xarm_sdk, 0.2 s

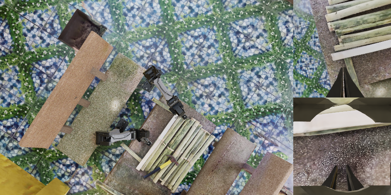R 218 -179 16, 49 -7 -87, -15 -99 0, 24. L 311 159 123, 41 -13 -90, -26 -97 2, 3. Camera 73 126 2012, -2 -1 -100, 83 55 -2
right.set_servo_cartesian([217.8, -178.6, 16.4, -179.8, -29.8, -9.0])
right.set_gripper_position(219)
left.set_servo_cartesian([311.2, 158.8, 122.8, 178.8, -25.3, -14.6])
left.set_gripper_position(31)

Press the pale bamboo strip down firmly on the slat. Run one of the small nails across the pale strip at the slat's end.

right.set_servo_cartesian([216.7, -184.4, 15.2, -180.4, -31.0, -9.8])
right.set_gripper_position(222)
left.set_servo_cartesian([295.7, 177.7, 122.2, 179.8, -23.3, -13.0])
left.set_gripper_position(27)
